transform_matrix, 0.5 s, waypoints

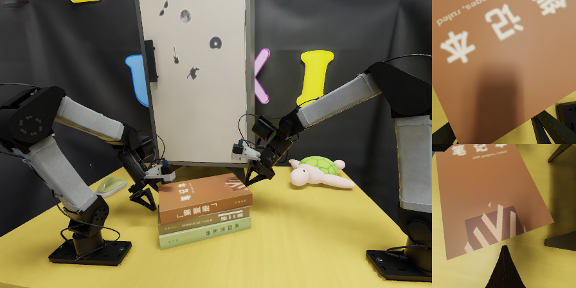R 214 -26 111, -2 62 -79, 100 7 3, 0. L 159 266 73, -6 -50 -86, -99 13 -1, 78. Camera -411 -2 414, 96 12 -26, 11 -99 -5
right matrix: -0.076 0.997 -0.021 0.214 0.783 0.072 0.618 -0.026 0.617 0.030 -0.786 0.111; gripper: 0.000
left matrix: -0.115 -0.992 -0.058 0.159 -0.855 0.128 -0.503 0.266 0.506 -0.009 -0.862 0.073; gripper: 0.078

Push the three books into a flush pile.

right matrix: -0.069 0.995 -0.067 0.208 0.784 0.095 0.613 -0.026 0.617 -0.010 -0.787 0.103
left matrix: -0.114 -0.991 -0.076 0.150 -0.845 0.137 -0.518 0.261 0.523 0.006 -0.852 0.071; gripper: 0.079
